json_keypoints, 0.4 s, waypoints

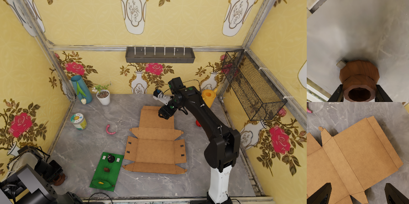R 433 -94 204, 30 39 -87, 82 -58 3, 75. L 138 457 35, -2 -2 -100, 83 -56 0, 40. Camera -68 -16 845, 66 -2 -75, -2 -100 1
{"right": {"points": [396.9, -140.0, 308.5, 394.2, -66.5, 202.5, 471.6, -120.9, 205.0]}, "left": {"points": [140.0, 459.9, 154.5, 162.3, 440.5, 34.4, 113.0, 474.0, 34.6]}}

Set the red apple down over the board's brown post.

{"right": {"points": [445.4, -291.6, 265.2, 439.7, -219.4, 158.3, 505.1, -288.8, 150.7]}, "left": {"points": [172.6, 378.0, 234.3, 184.6, 356.0, 114.2, 156.7, 397.8, 114.3]}}
